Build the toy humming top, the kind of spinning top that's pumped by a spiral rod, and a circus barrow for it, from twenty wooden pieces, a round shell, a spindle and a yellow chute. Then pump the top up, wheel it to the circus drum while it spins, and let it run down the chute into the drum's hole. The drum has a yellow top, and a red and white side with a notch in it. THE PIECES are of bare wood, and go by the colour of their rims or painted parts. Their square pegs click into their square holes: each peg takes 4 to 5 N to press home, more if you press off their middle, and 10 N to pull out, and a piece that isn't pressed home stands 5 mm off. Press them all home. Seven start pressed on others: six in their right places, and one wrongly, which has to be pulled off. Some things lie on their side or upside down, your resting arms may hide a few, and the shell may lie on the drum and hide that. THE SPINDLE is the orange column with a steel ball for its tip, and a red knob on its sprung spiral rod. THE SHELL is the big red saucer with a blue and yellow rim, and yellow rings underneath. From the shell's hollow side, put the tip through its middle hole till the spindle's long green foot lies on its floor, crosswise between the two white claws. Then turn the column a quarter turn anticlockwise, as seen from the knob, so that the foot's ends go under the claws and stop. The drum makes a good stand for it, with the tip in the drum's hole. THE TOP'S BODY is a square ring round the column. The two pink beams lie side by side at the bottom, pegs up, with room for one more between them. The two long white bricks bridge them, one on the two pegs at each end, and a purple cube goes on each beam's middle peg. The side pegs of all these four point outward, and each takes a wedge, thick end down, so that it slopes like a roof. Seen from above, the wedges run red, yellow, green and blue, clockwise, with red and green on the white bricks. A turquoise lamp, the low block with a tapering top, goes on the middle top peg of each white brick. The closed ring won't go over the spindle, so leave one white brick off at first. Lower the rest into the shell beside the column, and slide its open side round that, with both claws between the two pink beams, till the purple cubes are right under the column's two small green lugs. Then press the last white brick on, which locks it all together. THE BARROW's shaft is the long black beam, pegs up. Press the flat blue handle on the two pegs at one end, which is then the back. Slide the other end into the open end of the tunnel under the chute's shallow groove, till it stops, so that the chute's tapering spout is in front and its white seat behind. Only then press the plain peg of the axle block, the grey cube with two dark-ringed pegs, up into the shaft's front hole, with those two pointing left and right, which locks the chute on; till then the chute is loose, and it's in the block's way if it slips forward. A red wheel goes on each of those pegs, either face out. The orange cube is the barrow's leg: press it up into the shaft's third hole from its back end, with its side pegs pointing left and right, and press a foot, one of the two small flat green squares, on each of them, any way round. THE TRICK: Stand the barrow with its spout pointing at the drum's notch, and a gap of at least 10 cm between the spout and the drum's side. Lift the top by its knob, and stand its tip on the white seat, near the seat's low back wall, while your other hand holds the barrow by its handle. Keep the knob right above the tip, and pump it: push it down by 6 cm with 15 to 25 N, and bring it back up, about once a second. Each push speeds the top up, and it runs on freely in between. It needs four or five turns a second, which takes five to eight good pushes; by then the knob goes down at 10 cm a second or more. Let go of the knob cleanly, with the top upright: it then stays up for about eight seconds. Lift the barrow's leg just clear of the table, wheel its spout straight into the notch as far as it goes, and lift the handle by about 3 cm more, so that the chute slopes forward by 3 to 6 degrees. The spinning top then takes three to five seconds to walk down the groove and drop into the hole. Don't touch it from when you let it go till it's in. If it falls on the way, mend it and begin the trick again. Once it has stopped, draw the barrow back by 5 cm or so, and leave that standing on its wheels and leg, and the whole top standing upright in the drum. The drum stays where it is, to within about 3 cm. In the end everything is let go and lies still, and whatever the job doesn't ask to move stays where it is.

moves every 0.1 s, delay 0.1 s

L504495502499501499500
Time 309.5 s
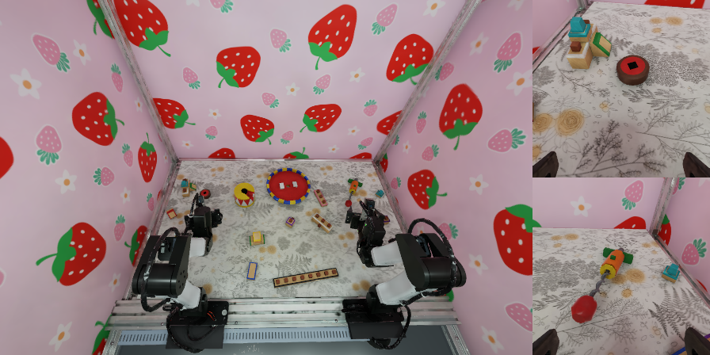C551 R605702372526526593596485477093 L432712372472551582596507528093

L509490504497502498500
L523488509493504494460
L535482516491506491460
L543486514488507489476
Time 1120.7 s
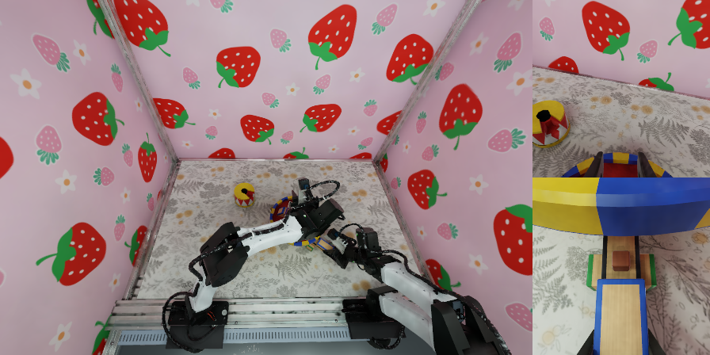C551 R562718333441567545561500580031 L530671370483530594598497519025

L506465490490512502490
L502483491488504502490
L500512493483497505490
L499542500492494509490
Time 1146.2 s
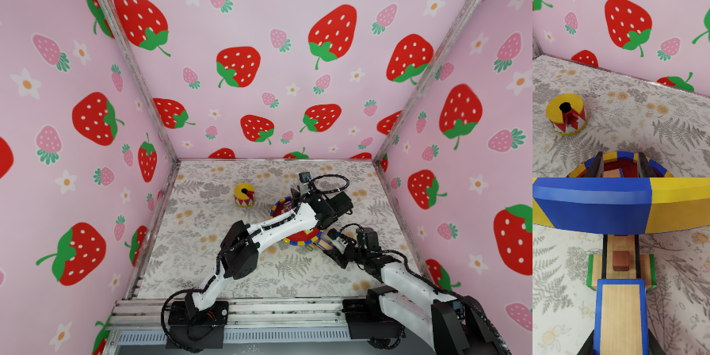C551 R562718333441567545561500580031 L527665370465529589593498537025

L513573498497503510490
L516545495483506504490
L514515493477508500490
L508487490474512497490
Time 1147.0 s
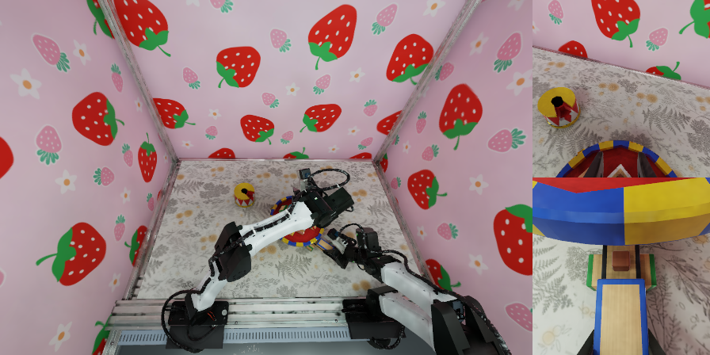C551 R562718333441567545561500580031 L530660368476545586596496529025

L500568504504494515490
L496572501512496516490
L502580502514498516490
L509574501507500512490
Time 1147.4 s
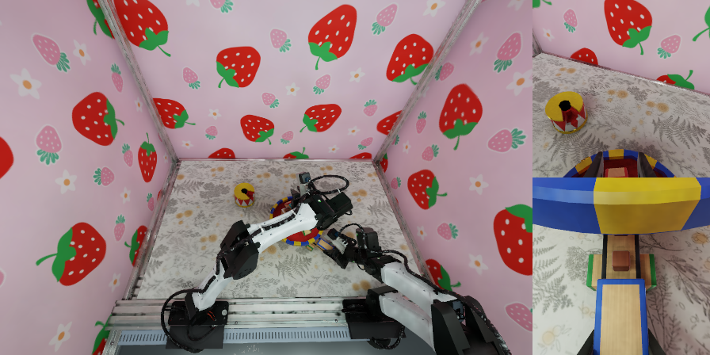C551 R562718333441567545561500580031 L526666370464526590592497538025

L513569499498503510490
L515540495485506505490
L513510492478507500490
L508482489476512497490
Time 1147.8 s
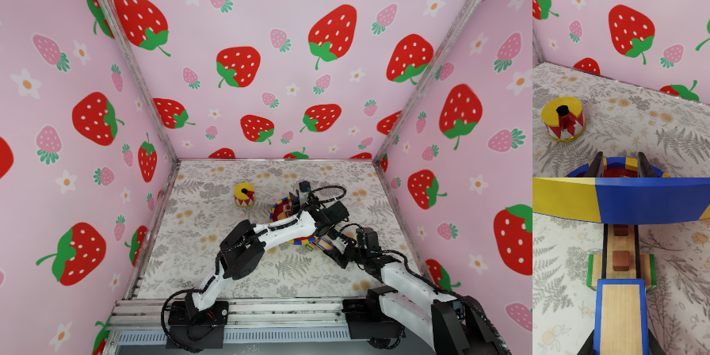C551 R562718333441567545561500580031 L528672371465527590593499537025

L501464486477515495490
L497496487477507501490
L501522492479499505490
L503549500492495510490
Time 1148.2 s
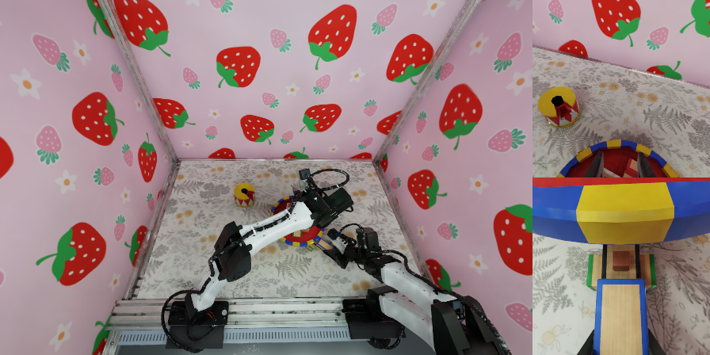C551 R562718333441567545561500580031 L530660368476545586596495529025

L501568504504494515490
L497572502513495516490
L503579502515497516490
L508574501507500512490
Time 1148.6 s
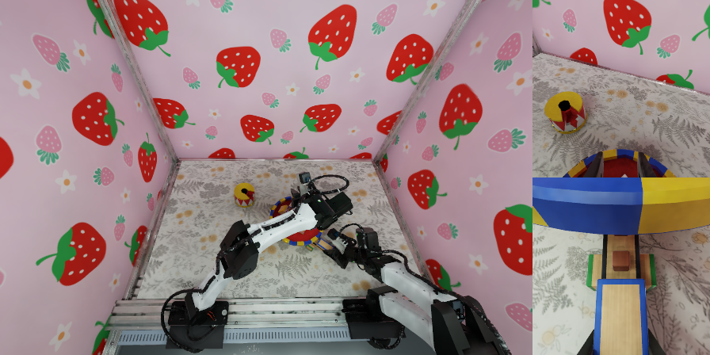C551 R562718333441567545561500580031 L526666371464526590592497538025

L512545496492504506490
L514517493479507500490
L510490490475512498490
L503467487476515495490
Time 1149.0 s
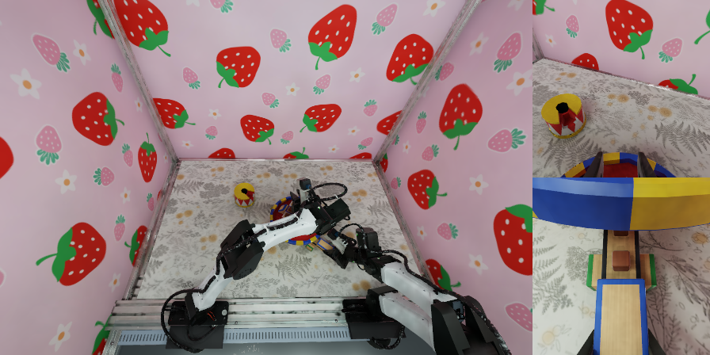C551 R562718333441567545561500580031 L529668371468531589594497535025

L498497488477508501490
L500523491479499505490
L503550499492495510490
L502568504504494515490
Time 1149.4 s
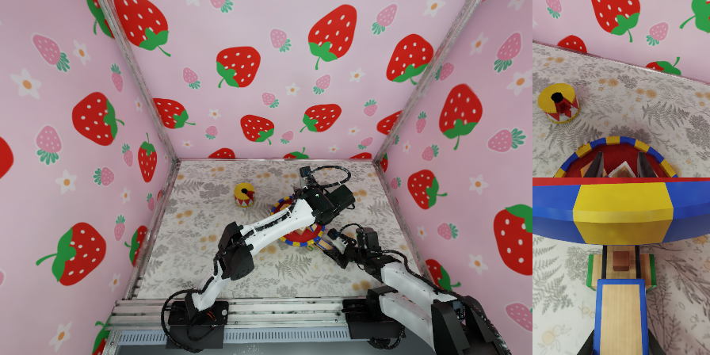C551 R562718333441567545561500580031 L531663369474546585595497531025

L497571502513496516490
L502579502515498516490
L508573501507500512490
L514544497492504505490
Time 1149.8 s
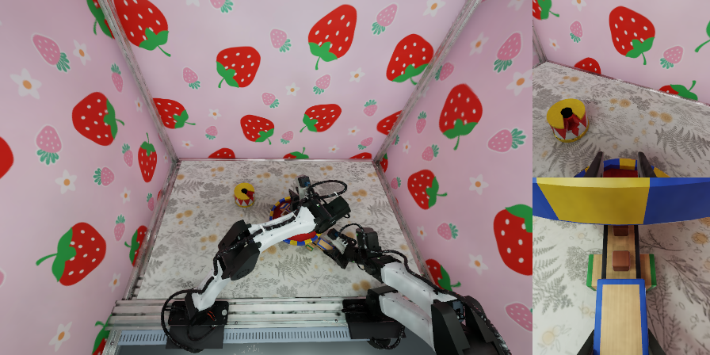C551 R562718333441567545561500580031 L526668371462520590592497539025

L516516494479507500490
L510489490475512497490
L502466486476515495490
L498497487477507501490
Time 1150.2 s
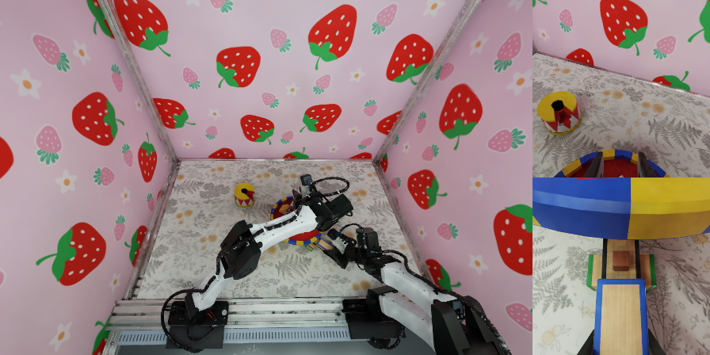C551 R562718333441567545561500580031 L530665370472537589595496532025

L501523491479499505490
L503551499492495511490
L501568504504494515490
L497571502513495516490
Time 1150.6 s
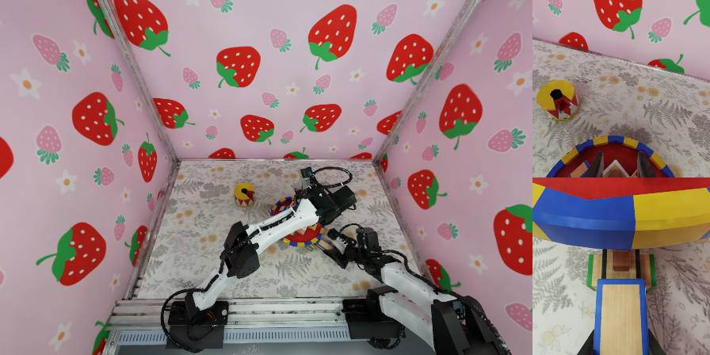C551 R562718333441567545560500580031 L530664369472543586595498532025

L502578502515498515490
L508572501508500512490
L512543497493504505490
L515514493480507500490
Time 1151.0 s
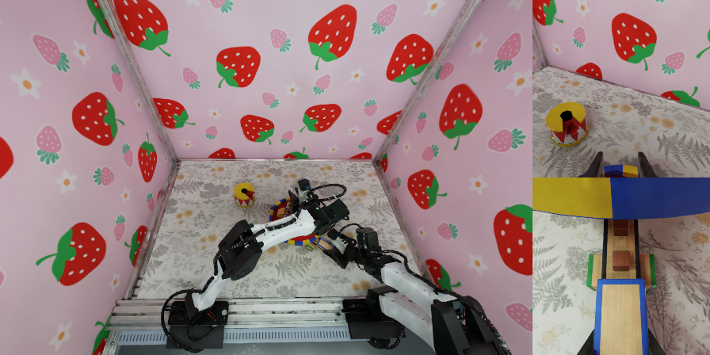C551 R562718333441567545560500580031 L526671371462521590592497539025

L514488493475512497490
L511467493476515495490
L505484493481513500490
L502498493486509503490
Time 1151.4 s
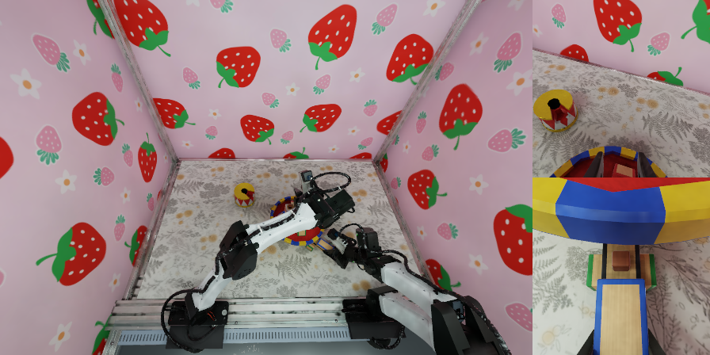C551 R562718333441567545561500580031 L531661370476540588596495529025

L500509496491505505490
L500513499494503505490
L501512500495502504490
L501511501496502504490
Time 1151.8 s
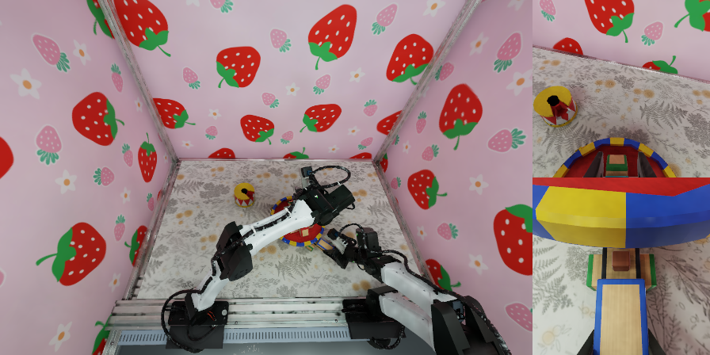C551 R562718333441567545561500580031 L531661369478544587597497526025

L500510501497501503490
L501508501498501502490
L501507500
L501507500
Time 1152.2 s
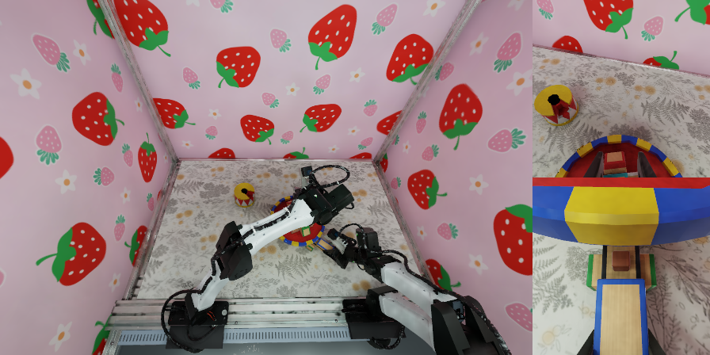C551 R562718333441567545561500580031 L531662369479546586597500524025

L501506500
L501506500
L501505500
L501504500
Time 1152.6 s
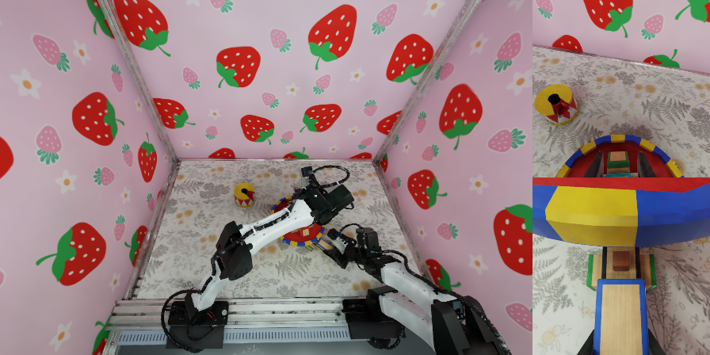C551 R562718333441567545561500580031 L531663369478547586597501524025

L501503501
L501502501
L502501501
hold
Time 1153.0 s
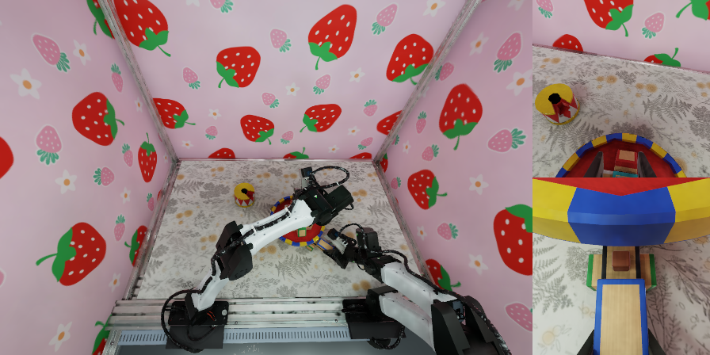C551 R562718333441567545561500580031 L531663369478547586597501524025

hold
hold
hold
L500498500
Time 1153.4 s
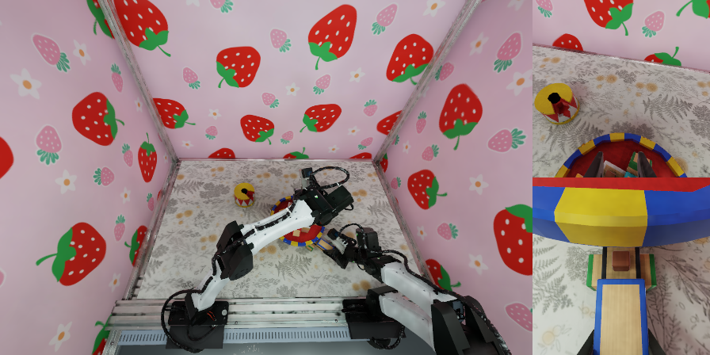C551 R562718333441567545561500580031 L531664369478547586597502524025

L500498500
hold
L500498500
hold
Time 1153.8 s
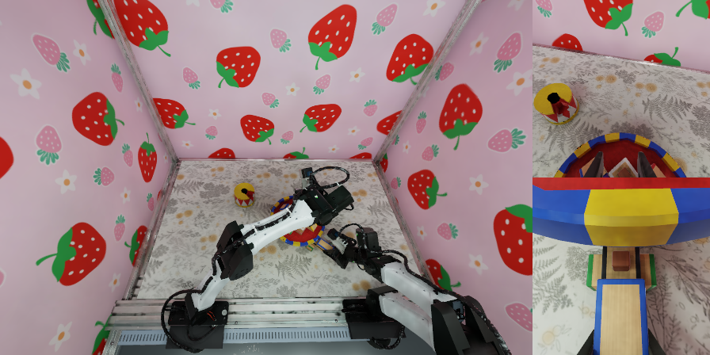C551 R562718333441567545561500580031 L531664369478547586597501524025

hold
hold
hold
L492506495497494502490
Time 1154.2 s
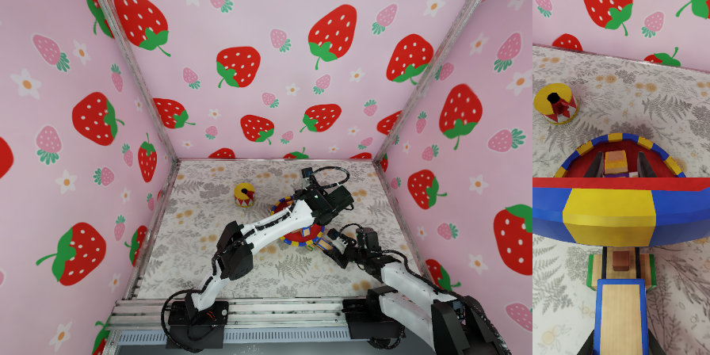C551 R562718333441567545561500580031 L531664369478547586597501524025

L485513491493489504490
L490525498501490507490
L494536504510492511490
L497540504517494513490
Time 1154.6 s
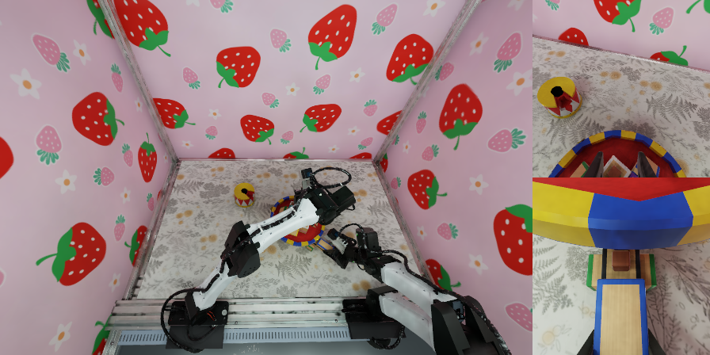C551 R562718333441567545561500580031 L530667370470543585595503532025

L504544502520497511490
L506531499506501503490
L507517496491504496490
L505491490480511493490
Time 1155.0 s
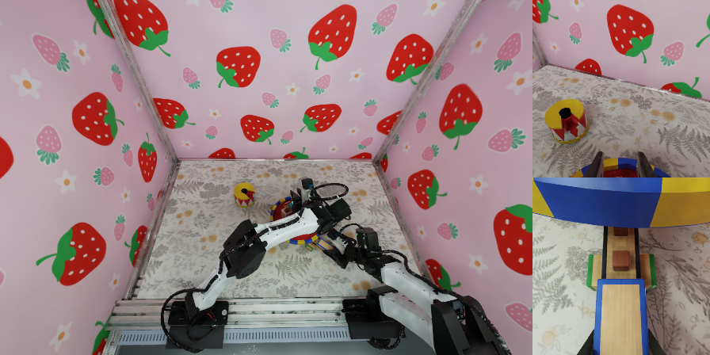C551 R562718333441567545561500580031 L529673371464527589593502537025

L499462484478514492490
L497477484480507496490
L496495488482498499490
L496523495495495505490
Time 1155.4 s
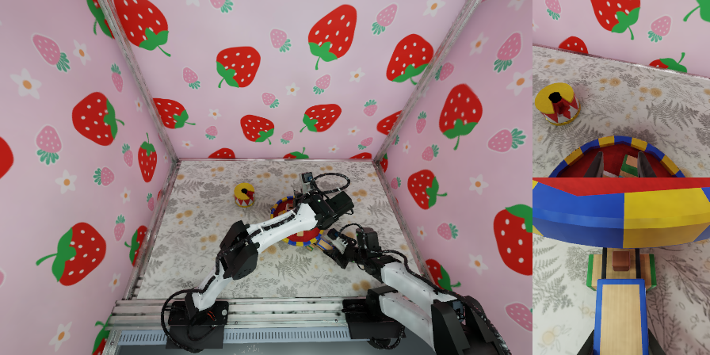C551 R562718333441567545561500580031 L531664369475544586596498529025

L495553499504494512490
L491564499512495516490
L497571499513498515490
L503544496499502507490
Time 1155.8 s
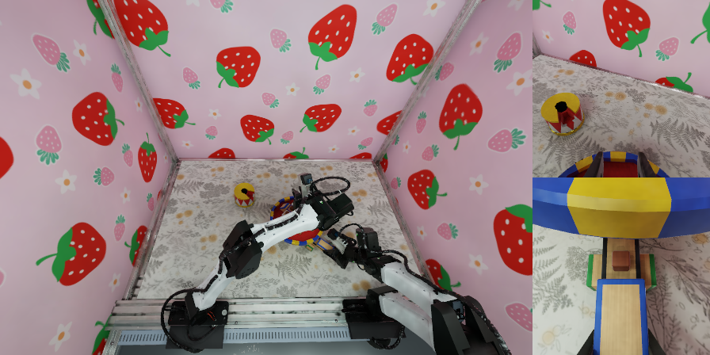C551 R562718333441567545561500580031 L528668371463523590592496539025

L508516492484506501490
L507491489474512497490
L500464486475516494490
L495481487478508498490
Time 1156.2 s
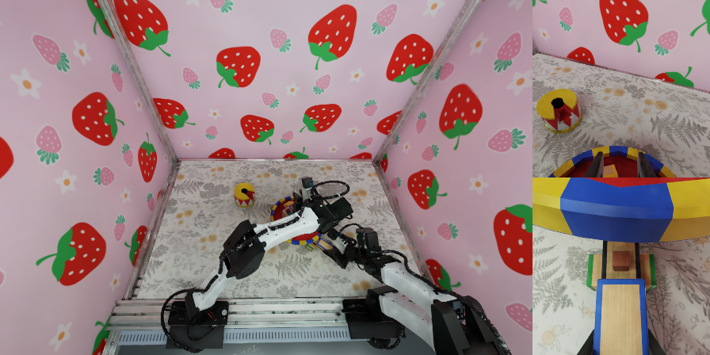C551 R562718333441567545561500580031 L531671371468534589594500534025

L495503489480499501490
L497528497494495506490
L495553500504494512490
L491563499512495516490
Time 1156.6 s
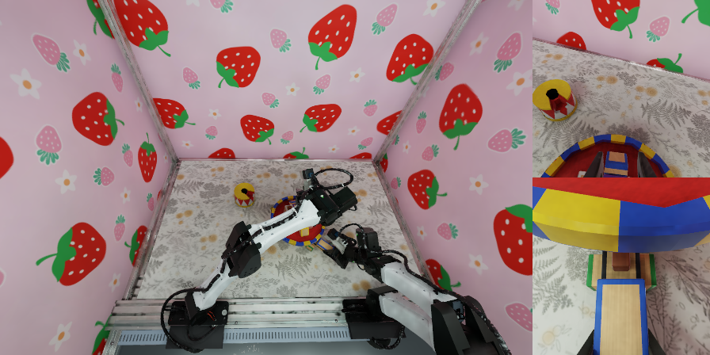C551 R562718333441567545561500580031 L531666370470539587594498534025

L496569499513498514490
L502541496500501507490
L507513492485506500490
L507488488475512497490
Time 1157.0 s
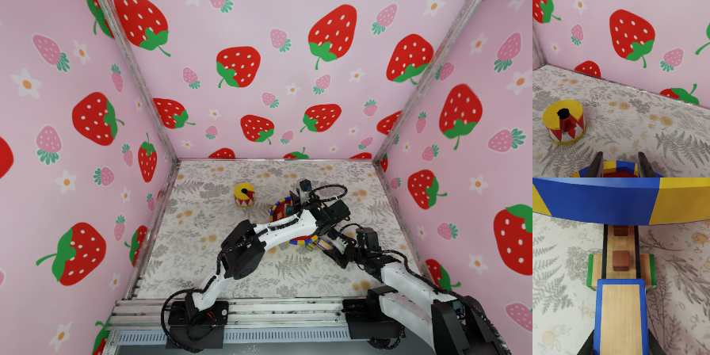C551 R562718333441567545561500580031 L528673371464525590593499538025

L500460485475516494490
L496479486478507498490
L496502488481499501490
L496528496494495506490
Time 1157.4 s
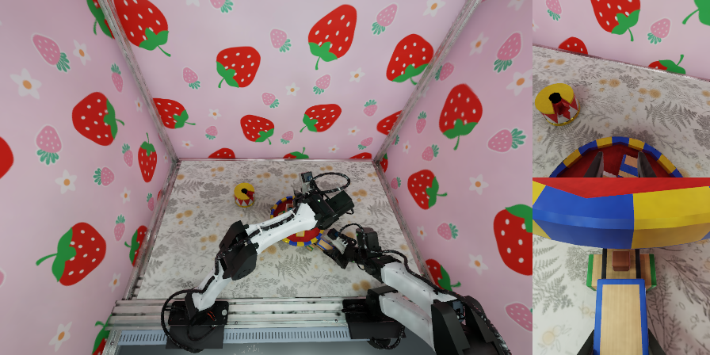C551 R561718333441567545561500580031 L531665369474543587596498529025

L494556500503494513490
L491564499511496515490
L497570499513498514490
L502542496499502507490
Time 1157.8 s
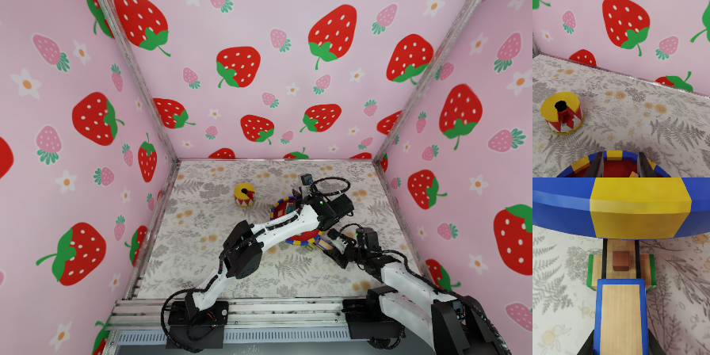C551 R561718333441567545561500580031 L528669371463524590592497538025

L508513493485506501490
L507488489475512498490
L500460486475516495490
L496480487478507498490
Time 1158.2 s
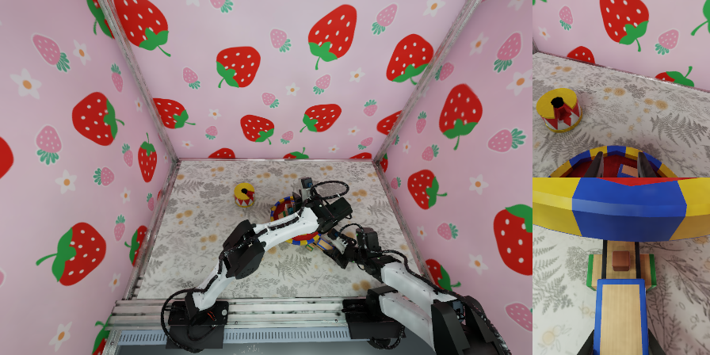C551 R561718333441567545561500580031 L531670370470537588595500532025

L495502488481499501490
L496529496494495507490
L494556500503494513490
L491564500511495516490
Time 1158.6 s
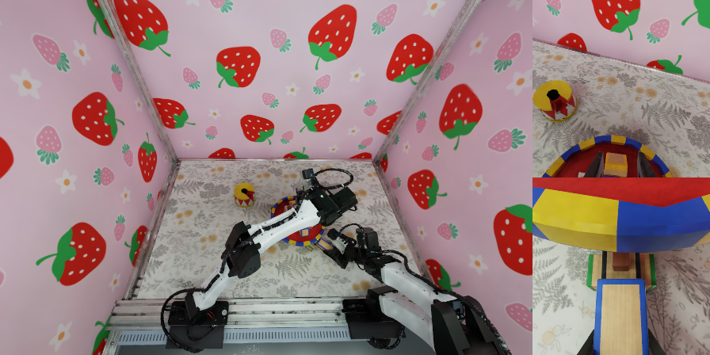C551 R561718333441567545561500580031 L531666370470539587594497534025

L497572499513498515490
L502543496499502507490
L507514492484506501490
L507489489475512496490
